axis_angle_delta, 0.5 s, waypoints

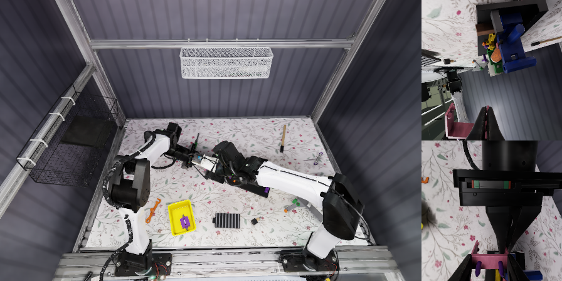R 311 64 168, 48 55 -69, 88 -33 35, 42. L 344 74 148, -14 -87 -48, 92 -29 26, 4. Camera -123 62 872, 63 -1 -78, -2 -100 0

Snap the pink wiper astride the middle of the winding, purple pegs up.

right position: -0.1 -0.1 -0.3; rotation: -0.70 0.72 0.01 0.9; gripper: 0.0
left position: 0.0 0.0 -0.1; rotation: 0.97 -0.15 -0.20 0.2; gripper: 1.4
